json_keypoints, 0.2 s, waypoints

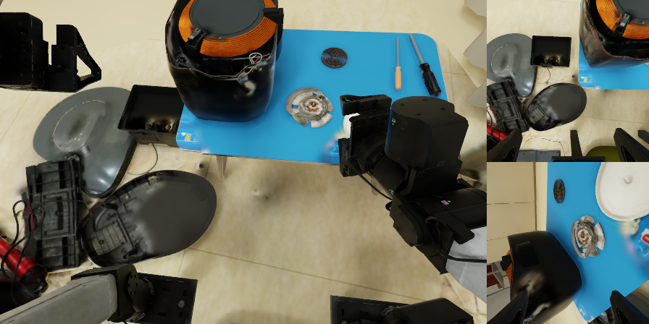R 330 -126 133, 80 25 -54, -52 -16 -84, 84. L 270 275 309, 47 0 -88, 1 -100 0, 95. Camera 62 3 560, 38 10 -92, 10 -99 -6
{"right": {"points": [233.1, -156.0, 197.9, 356.4, -117.5, 177.2, 302.7, -133.9, 89.4]}, "left": {"points": [213.6, 274.7, 415.1, 270.2, 217.6, 309.2, 269.3, 332.1, 308.9]}}

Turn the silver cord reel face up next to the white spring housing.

{"right": {"points": [234.5, -156.0, 200.0, 358.2, -117.4, 181.0, 305.1, -134.0, 91.9]}, "left": {"points": [213.6, 274.7, 415.1, 270.1, 217.5, 309.2, 269.3, 332.1, 308.9]}}
